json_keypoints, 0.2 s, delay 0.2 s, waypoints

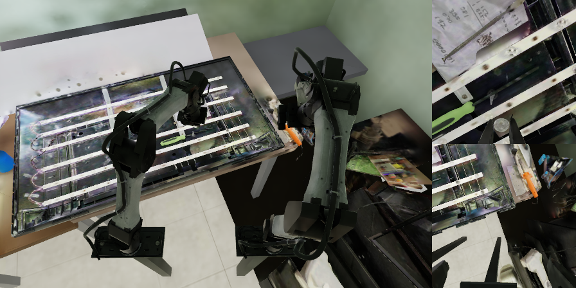R 273 -274 296, 43 0 -90, 2 -100 1, 92. L 424 29 85, 23 -10 -97, -19 -98 6, 14. Camera -171 -22 881, 53 -3 -85, -1 -100 2
{"right": {"points": [221.2, -274.0, 404.7, 272.0, -218.6, 295.7, 274.0, -330.3, 297.1]}, "left": {"points": [396.1, 41.4, 201.4, 420.9, 12.5, 86.3, 427.3, 45.9, 84.4]}}

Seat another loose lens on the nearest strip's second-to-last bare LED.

{"right": {"points": [221.3, -274.1, 404.8, 272.3, -218.6, 295.9, 274.1, -330.4, 297.2]}, "left": {"points": [386.6, -23.1, 201.1, 406.4, -54.2, 85.9, 419.9, -27.1, 84.8]}}
